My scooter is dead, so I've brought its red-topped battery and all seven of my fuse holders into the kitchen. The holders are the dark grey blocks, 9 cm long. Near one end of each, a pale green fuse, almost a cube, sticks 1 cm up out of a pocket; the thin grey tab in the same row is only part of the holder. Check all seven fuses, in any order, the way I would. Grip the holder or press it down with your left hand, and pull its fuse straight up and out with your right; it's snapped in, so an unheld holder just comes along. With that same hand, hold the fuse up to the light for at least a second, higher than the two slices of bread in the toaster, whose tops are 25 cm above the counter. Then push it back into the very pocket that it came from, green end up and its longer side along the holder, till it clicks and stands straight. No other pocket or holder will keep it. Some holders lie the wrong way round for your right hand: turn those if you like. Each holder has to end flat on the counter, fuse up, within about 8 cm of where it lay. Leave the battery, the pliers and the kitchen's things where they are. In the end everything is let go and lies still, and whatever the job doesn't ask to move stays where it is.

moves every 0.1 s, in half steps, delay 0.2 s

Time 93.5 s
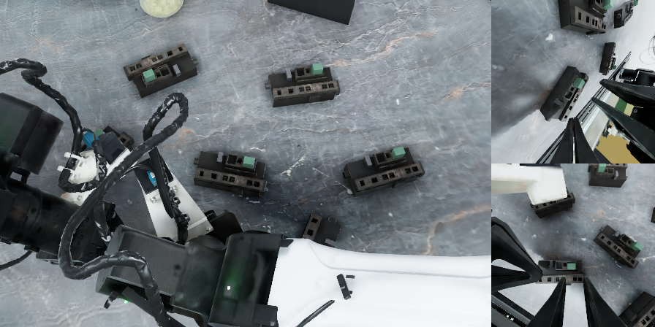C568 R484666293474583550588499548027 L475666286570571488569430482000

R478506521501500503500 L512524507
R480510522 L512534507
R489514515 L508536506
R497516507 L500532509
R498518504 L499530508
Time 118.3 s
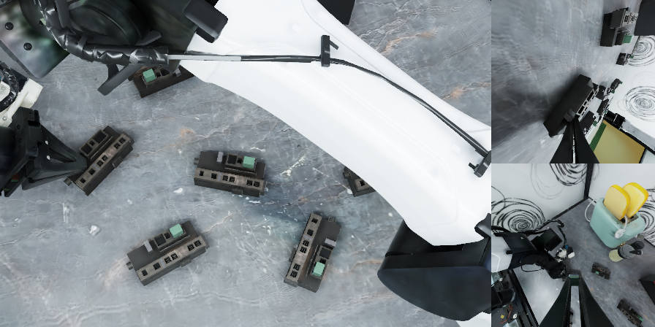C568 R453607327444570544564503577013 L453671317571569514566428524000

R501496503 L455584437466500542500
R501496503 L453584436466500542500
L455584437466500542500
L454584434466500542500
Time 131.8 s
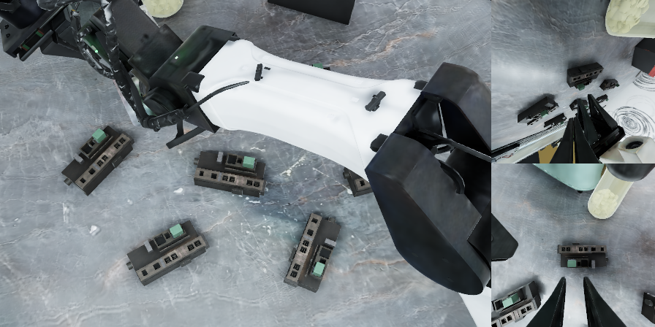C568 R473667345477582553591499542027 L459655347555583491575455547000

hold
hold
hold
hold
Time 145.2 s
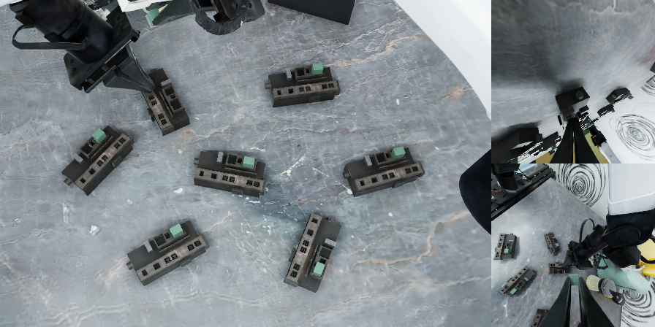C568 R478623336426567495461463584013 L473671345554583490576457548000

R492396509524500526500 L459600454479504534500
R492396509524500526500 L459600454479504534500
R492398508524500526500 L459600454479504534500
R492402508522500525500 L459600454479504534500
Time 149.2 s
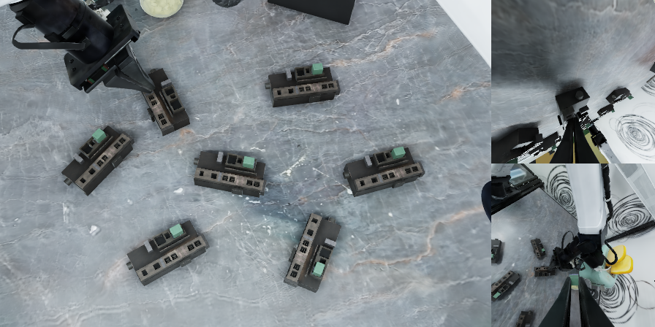C568 R478612339421561504466451580013 L473671345554583490576457548000

R501608492492498468500 L459600454479504534500
R502606490492500468500 L459600454479504534500
R503604493494500469500 L459600454479504534500
R503604493494500469500 L459600454479504534500
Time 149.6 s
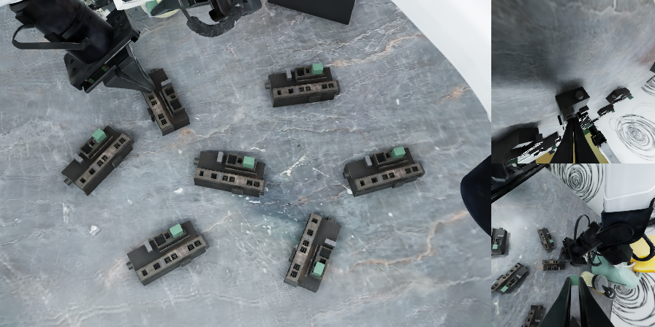C568 R478626339429571501461459583013 L473671345554583490576457548000

R505606493492502468500 L459600454479504534500
R505606493493502466500 L459600454479504534500
R506606492493504466500 L459600454479504534500
R507602490492504468500 L459600454479504534500
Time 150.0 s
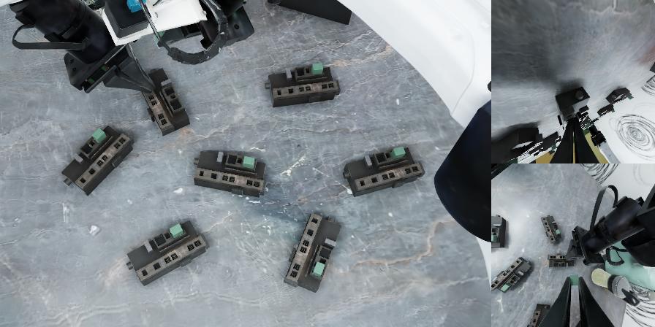C568 R478640339440580500457468584013 L473671345554583490576457548000

R507592490491506470500 L459600454479504534500
R508582491491506474500 L459600454479504534500
R508570491492504477500 L459600454479504534500
R506550492495504482500 L459600454479504534500
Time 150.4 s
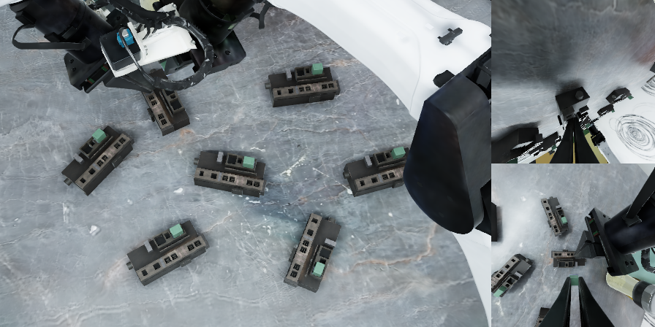C568 R478655339452588498455477586013 L473671345554583490576457548000

R504538491497502488500 L459600454479504534500
R501530492497500492500 L459600454479504534500
R500526491 L459600454479504534500
R500530489 L459600454479504534500
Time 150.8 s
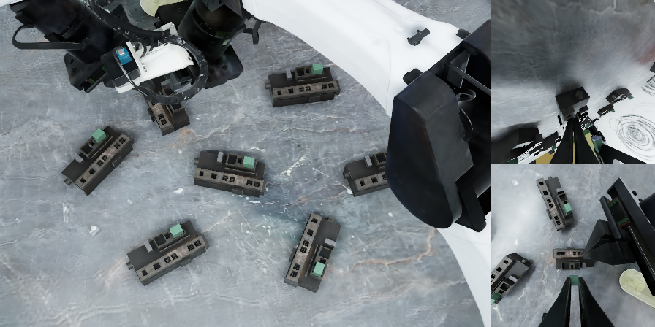C568 R480663339459591498455482588013 L473671345554583490576457548000

R500534489 L459600454479504534500
R500536489 L459600454479504534500
R500536491 L459600454479504534500
R500530491 L459600454479504534500
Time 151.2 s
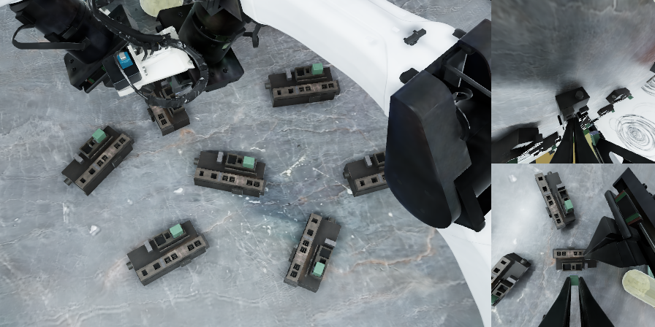C568 R480665339460591497455483588013 L473671345554583490576457548000

R498524490 L459600454479504534500
R498518490 L459600454479504534500
R498516490 L459600454479504534500
R500516489 L459600454479504534500
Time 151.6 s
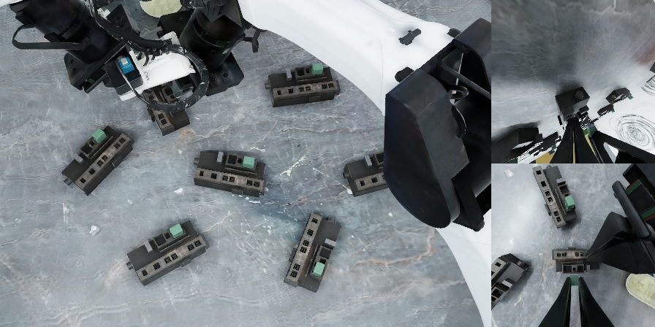C568 R480667339460591497455483588013 L473671345554583490576457548000

R500516489 L459600454479504534500
R500514489 L459600454479504534500
R500510491 L459600454479504534500
R500506496 L459600454479504534500
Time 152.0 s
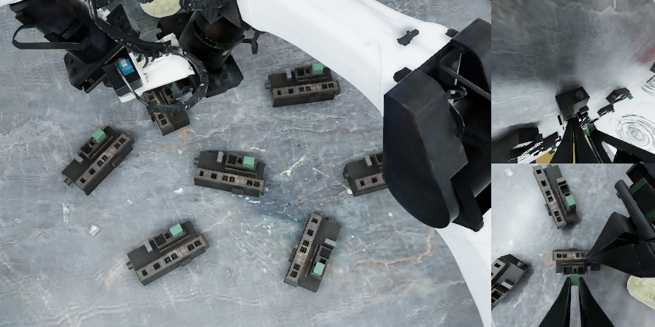C568 R480668338460592497455484588013 L473671345554583490576457548000

L459600454479504534500
L459600454479504534500
L459600454479504534500
R499506502 L459600454479504534500
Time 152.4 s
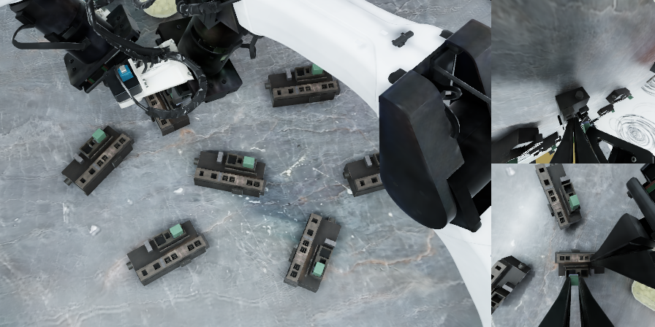C568 R480669338461592496454485588013 L473671345554583490576457548000

R499512502501500503500 L459600454479504534500
R498514499 L459600454479504534500
R499510497497500501500 L459600454479504534500
R503508497 L459600454479504534500
R503508497 L459600454479504534500
R506512487493500497500 L459600454479504534500
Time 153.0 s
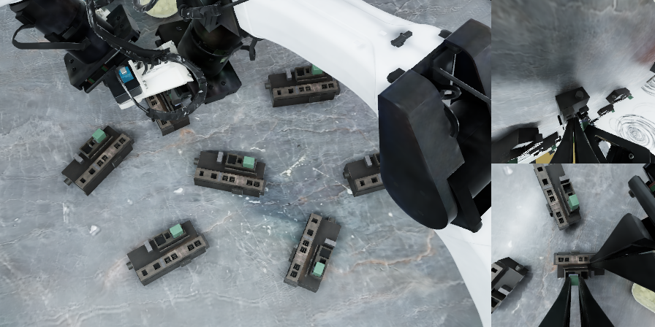C568 R479670338460591496454484587013 L473671345554583490576457548000

R510514478488498497500 L459600454479504534500
R511516470485498495500 L459600454479504534500
R511518464483498495500 L459600454479504534500
R505516459481496498500 L459600454479504534500
R499514456480496500500 L459600454479504534500
R508520447468496499500 L459600454479504534500
R517526442456498496500 L459600454479504534500
R516528448450498500500 L459600454479504534500
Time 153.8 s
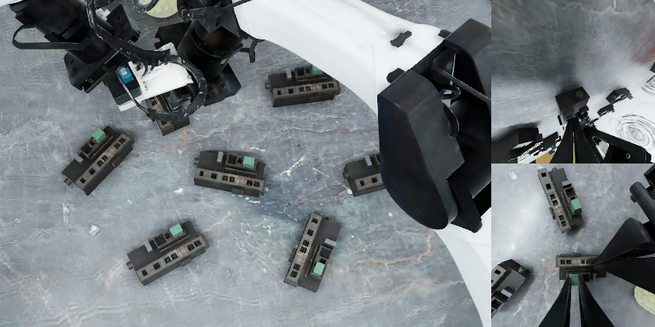C568 R479670336459591494454485588013 L473671345554583490576457548000

R515530454446500503500 L459600454479504534500
R514532462453500503500 L459600454479504534500
R513536471461500500500 L459600454479504534500
R513532475468498499500 L459600454479504534500
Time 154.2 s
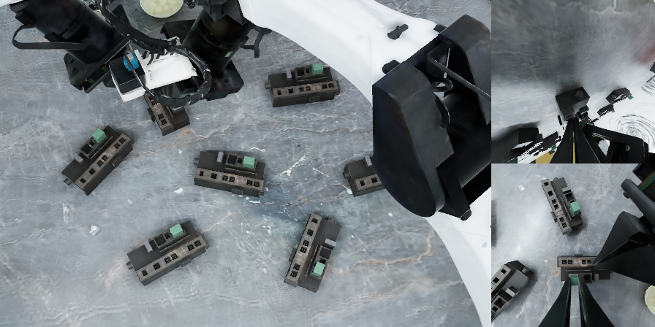C568 R479670336455588484456494590013 L473671345554583490576457548000

R512530477476498496500 L459600454479504534500
R512532481483498495500 L459600454479504534500
R514534488488498493500 L459600454479504534500
R514536493492498492500 L459600454479504534500
